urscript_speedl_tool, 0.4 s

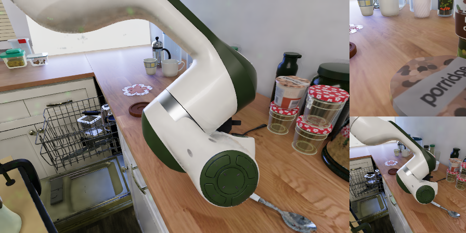R 66 347 440, 1 51 86, 100 2 -2, 67. Camera 384, -1 51 86, 100 2 0

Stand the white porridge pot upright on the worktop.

speedl(in_tool([-0.001, 0.001, 0.001, -0.01, -0.02, 0.00]), a=5)
rq_move(69)
